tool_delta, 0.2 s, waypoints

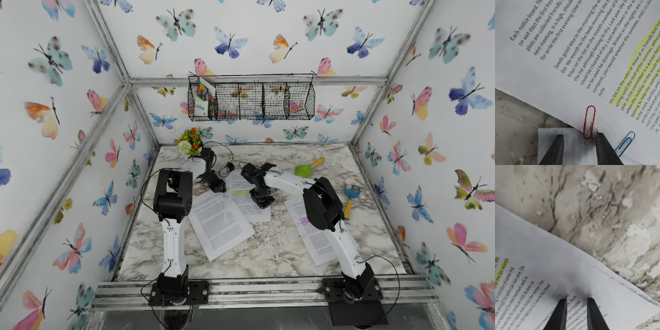R 67 853 462, 2 100 1, 60 -1 -80, 20. L -120 854 555, 38 92 10, 56 -14 -82, 30. Camera 873, 0 77 63, 100 0 0

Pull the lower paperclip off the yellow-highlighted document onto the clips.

R498504512500497499499 L521485482502510525501
